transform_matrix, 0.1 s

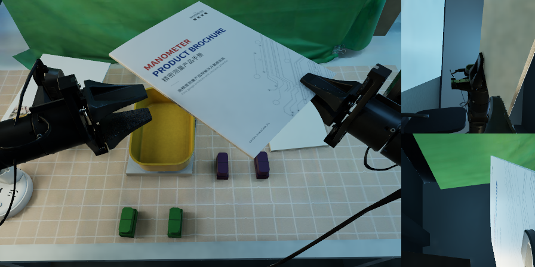R 289 -154 392, 71 71 -3, -11 7 -99, 4. L 240 94 404, 38 -92 -4, 6 -2 100, 42. Camera -4 5 732, 52 1 -86, 1 -100 -1
right matrix: 0.698 -0.113 0.707 0.289 -0.704 0.074 0.707 -0.154 -0.132 -0.991 -0.028 0.392; gripper: 0.004
left matrix: 0.922 0.058 0.382 0.240 0.383 -0.016 -0.924 0.094 -0.047 0.998 -0.037 0.404; gripper: 0.042

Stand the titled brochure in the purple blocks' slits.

right matrix: 0.698 -0.113 0.708 0.289 -0.704 0.074 0.706 -0.154 -0.132 -0.991 -0.028 0.392; gripper: 0.000
left matrix: 0.929 0.055 0.366 0.252 0.367 -0.007 -0.930 0.072 -0.049 0.998 -0.027 0.406; gripper: 0.034
